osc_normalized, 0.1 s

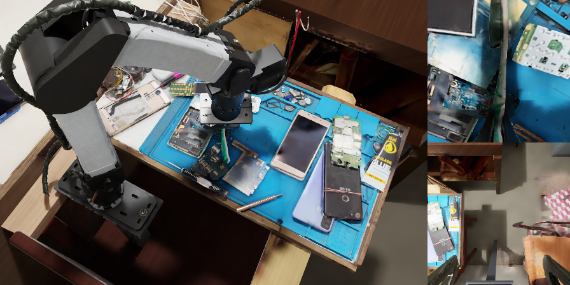R 271 -352 308, 49 0 -87, 0 -100 0, 93. L 242 174 28, 13 11 -99, 50 -86 -3, 11. Camera -122 -2 709, 41 23 -88, 48 -88 0

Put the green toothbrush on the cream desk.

[0.000, 0.000, 0.000, 0.000, 0.000, 0.000, -1.00, 0.031, 0.124, 0.078, -0.011, -0.007, 0.003, 1.00]
